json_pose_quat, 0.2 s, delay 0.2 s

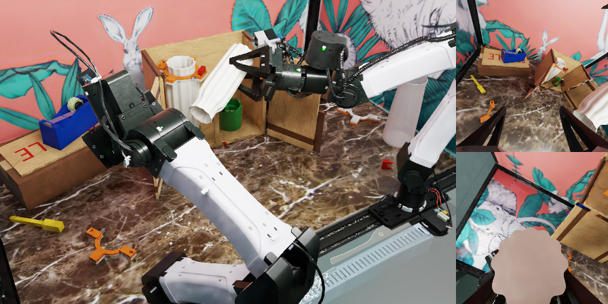R 258 30 329, 47 87 14, 44 -9 -89, 57. L 209 283 318, 88 -22 -42, -4 -91 41, 86. Camera -474 480 797, 67 -40 -62, -51 -86 0
{"right": {"position": [0.258, 0.030, 0.329], "rotation": [0.673, -0.654, 0.017, -0.345], "gripper": 0.057}, "left": {"position": [0.209, 0.283, 0.318], "rotation": [0.189, 0.838, 0.093, 0.504], "gripper": 0.086}}

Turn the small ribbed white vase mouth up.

{"right": {"position": [0.274, 0.027, 0.359], "rotation": [0.727, -0.598, 0.113, -0.319], "gripper": 0.041}, "left": {"position": [0.210, 0.259, 0.343], "rotation": [0.267, 0.765, 0.124, 0.573], "gripper": 0.087}}
